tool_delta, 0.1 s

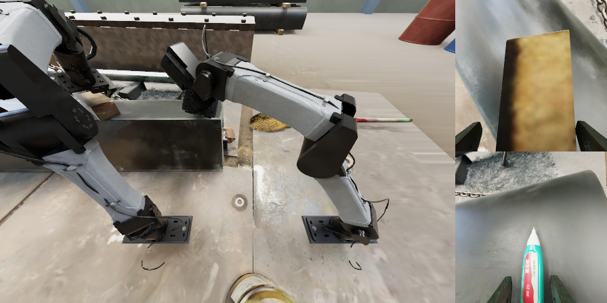R -104 281 408, -26 68 68, 94 33 3, 38. L -484 251 425, -51 84 20, 57 15 80, 92. Camera 602, 0 80 60, 100 0 0

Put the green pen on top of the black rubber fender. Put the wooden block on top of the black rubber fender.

R500507500499498500501 L490501518502495502501
